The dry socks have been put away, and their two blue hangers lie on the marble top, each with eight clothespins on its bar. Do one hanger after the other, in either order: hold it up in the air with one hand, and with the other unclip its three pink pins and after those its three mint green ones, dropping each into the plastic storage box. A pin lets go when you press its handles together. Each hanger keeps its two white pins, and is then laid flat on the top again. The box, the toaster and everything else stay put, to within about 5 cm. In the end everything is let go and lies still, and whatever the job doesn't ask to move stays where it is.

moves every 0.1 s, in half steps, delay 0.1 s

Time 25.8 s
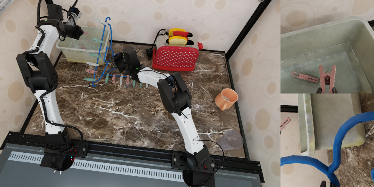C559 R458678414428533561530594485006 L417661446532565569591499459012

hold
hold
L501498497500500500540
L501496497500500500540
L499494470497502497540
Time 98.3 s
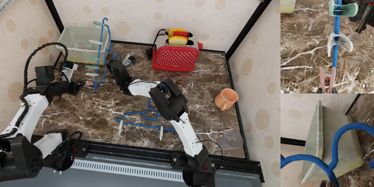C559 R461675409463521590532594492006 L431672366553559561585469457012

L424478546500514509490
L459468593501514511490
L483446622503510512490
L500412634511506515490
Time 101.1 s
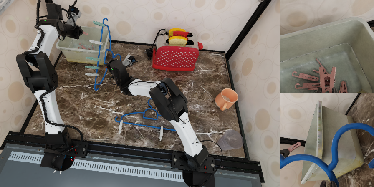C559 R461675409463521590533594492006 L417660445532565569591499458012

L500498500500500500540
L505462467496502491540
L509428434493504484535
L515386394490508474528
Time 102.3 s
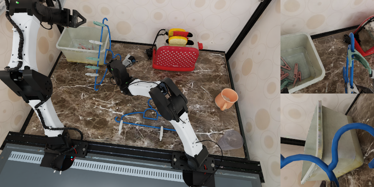C559 R461675409463521590533594492006 L430620418553557563584476451083

L529508487484494494500
L494526496483492497500
L486532502484492499500
L487532501485494500500
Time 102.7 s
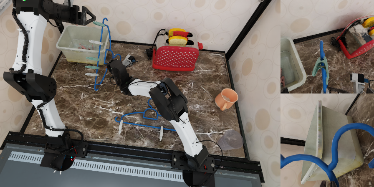C559 R461675409463521590533594492006 L443615414558555560581472448083

L489530501487496500500
L491526500489496501500
L496518500492498502500
L499510498
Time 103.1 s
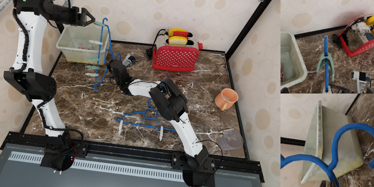C559 R461675409463521590533594492006 L442618414556558558582469451083

hold
L502492499
L502488499
L502490499
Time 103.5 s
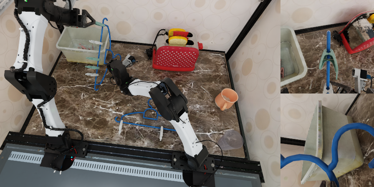C559 R461675409463521590533594492006 L441619414556560557582468453083

L502494499
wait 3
L516512515
L530526528501500497500
L538542540
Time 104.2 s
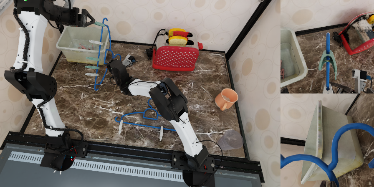C559 R461675409463521590533594492006 L441619414556560558582469453083

L544550544
L535536539
L525524535
L514516526
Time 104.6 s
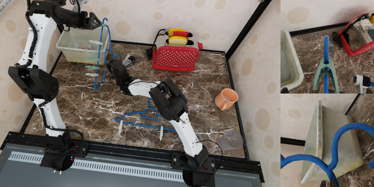C559 R461675409463521590533594492006 L447625418556560556582468452083

L510512517
L508512512500498500471
L509512509500500500471
L508512507498500501483
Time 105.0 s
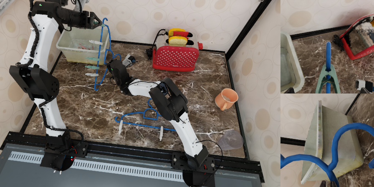C559 R461675409463521590533594492006 L448626420556559558582469453071

L508512507
L507512506
L504508505
L501500502502500499460
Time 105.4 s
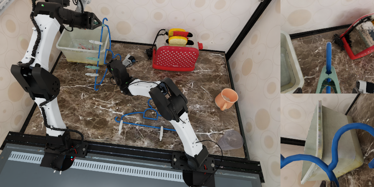C559 R461675409463521590533594492006 L449628421556560558582468453054

L500500500502500499460
L499500498500500500464
L498494496502500499481
R501496502 L498490496502500499486
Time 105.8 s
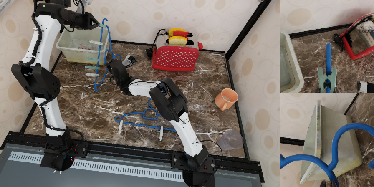C559 R461676409463522590533594491006 L449629422556560557582468453015

L498490496502500499486
L498490496502500499486
L476464476
L455438455
L421426453503500503490
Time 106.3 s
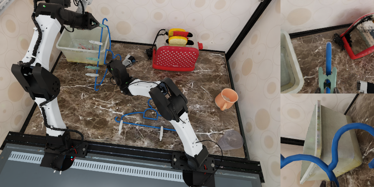C559 R461676409463522590533594491006 L448628421556560557583468454015

L390424456505500506490
L386492497505500515490
L397576540499500522490
L432662577489502525490
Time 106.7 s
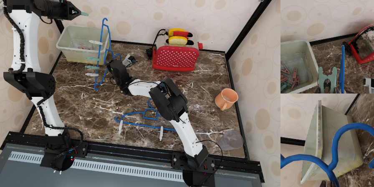C559 R461675409463521590533594492006 L433612418551554567586476455015

L449678600497500528490
L458664616510498531490
L457646623519496533490
L460624619523496531490
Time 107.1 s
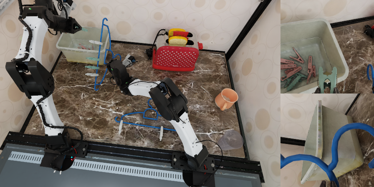C559 R461675409463521590533594492006 L423643430542567561589482458015

L462614610521496528490
L473572576518498520490
L483538545513498514490
L490510522509500509490
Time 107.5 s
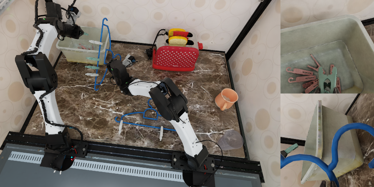C559 R461675409463521590533594492006 L418659443533567567591495459015

L496502515507502506490
L497506508
L499508507
L498510505
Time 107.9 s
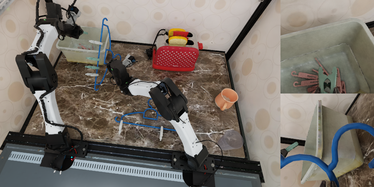C559 R461675409463521590533594492006 L417659445532565569591499459015

L499512503
L499512503
L498510501
L498506501
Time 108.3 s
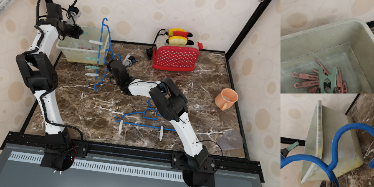C559 R461675409463521590533594492006 L417660445532565569591500458015

hold
hold
hold
hold
L502496499500498500540
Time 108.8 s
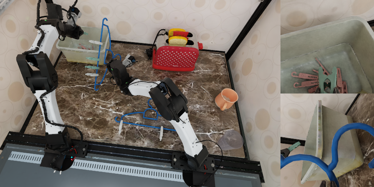C559 R461675409463521590533594492006 L417660445532565569591499458015

L502494499500500500540
L500482467498500495540
L501472436497502488532
L504456393494506481526
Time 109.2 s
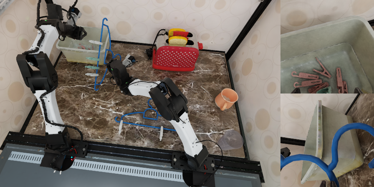C559 R461675409463521590533594492006 L417662444532567567591498458066

L506422368498508477511
L503392349502508471500
L507390332500508467500
L516408319495510465500
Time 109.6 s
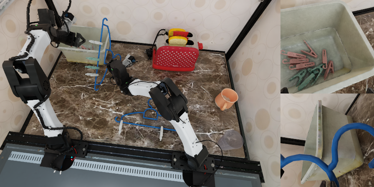C559 R461675409463521590533594492006 L417658428538567564590490457084

L523426314488512464500
L557458322487512466500
L591482333487512471500
L612508365488510479500
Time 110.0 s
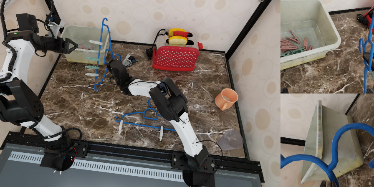C559 R461675409463521590533594492006 L418644400549561563586477455084

L616514403493508485500
L575508448498502490500
L530504480499496494500
L501494497502492495500
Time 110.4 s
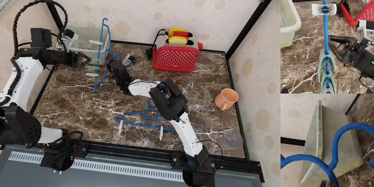C559 R461675409463521590533594492006 L435647384557560556581469450084

L495494498503494497500
L497496493
L496498491
L496496491
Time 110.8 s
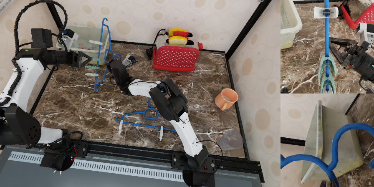C559 R461675409463521590533594492006 L436647385557559557581469451084

L498492495
L498494496
hold
hold
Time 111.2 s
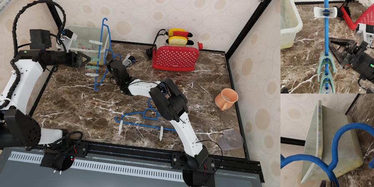C559 R461675409463521590533594492006 L435646384556559558582469452084

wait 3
L515518513
L529536524500498500500
L538548535
L544550544
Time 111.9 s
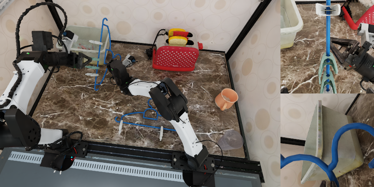C559 R461675409463521590533594492006 L437649385556559558582468453084

L532538545
L522528538
L512514527
L509508520
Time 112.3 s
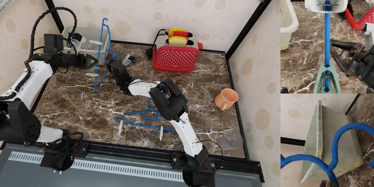C559 R461675409463521590533594492006 L441655389556559558582468453084

L508508514500500500470
L509512509498500501470
L508512507496502502483
L509512505
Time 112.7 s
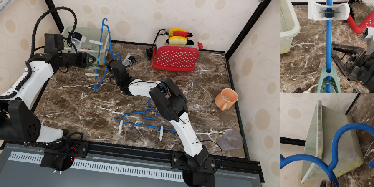C559 R461675409463521590533594492006 L441654391556558560583469453055

L506510504
L503502503
L501496502500500500460
L501496502502500499460
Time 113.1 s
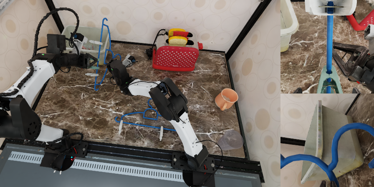C559 R461675409463521590533594492006 L442656391556559558583468454045

L501496502502500499465
L499496503502500499482
L499496503502500499486
L499496503502500499486
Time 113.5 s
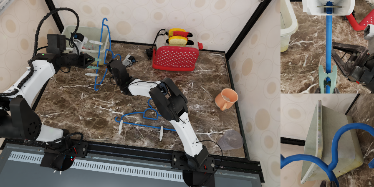C559 R461675409463521590533594492006 L442656391556559558582468453015

L499496503502500499486
L478470481
L458446462
L425432455502500504490
L401426453505502506490
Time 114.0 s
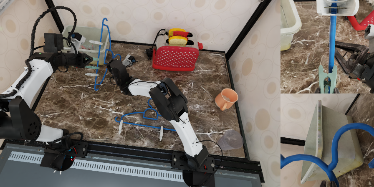C559 R461675409463521590533594492006 L438654390555559559583468455015

L403460505503504512490
L416498552501506517490
L453514585499508516490
L476518592498506514490
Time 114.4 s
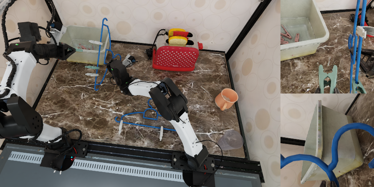C559 R461675409463521590533594492006 L421645396548559565587476457015

L490504595500502515490
L493492604506500517490
L498512620505498520490
L496538631504496523490
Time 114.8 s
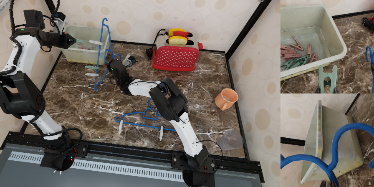C559 R461675409463521590533594492006 L419645414545561565588483456015

L491564634504494523490
L489574635505494524490
L488562613506494522490
L489546597508496518490
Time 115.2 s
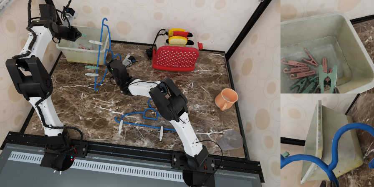C559 R461675409463521590533594492006 L418656436537565566590491458015

L493520556508498512490
L495502528506498508490
L497496508505500506490
L500494504504500505490
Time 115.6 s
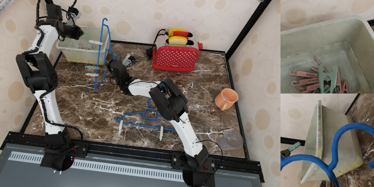C559 R461675409463521590533594492006 L417661445533566568591497459015

L503496503
L503498501
L504498500
hold
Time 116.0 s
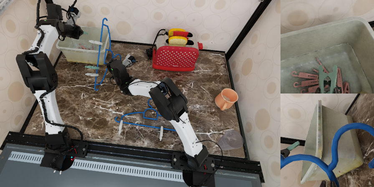C559 R461675409463521590533594492006 L417660445532565569591499460015

hold
hold
hold
L500496500500500500540
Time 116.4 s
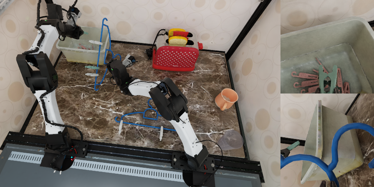C559 R461675409463521590533594492006 L417660445531565569591499459015

L500494500500500500540
L500490471498502496540
L498486442497504493532
L499482406494504487526
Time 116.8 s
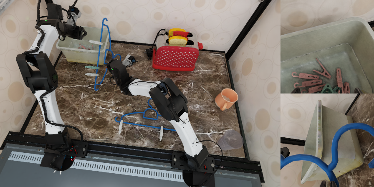C559 R461675409463521590533594492006 L417661444532566568591499459066

L499460388496506482511
L494444377502506479500
L493442369502506475500
L495454350498508472500
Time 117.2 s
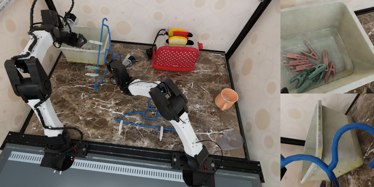C559 R461675409463521590533594492006 L417659427537567565590491457084

L501460339495510469500
L509466327492512468500
L515472317488512468500
L553492328487512471500
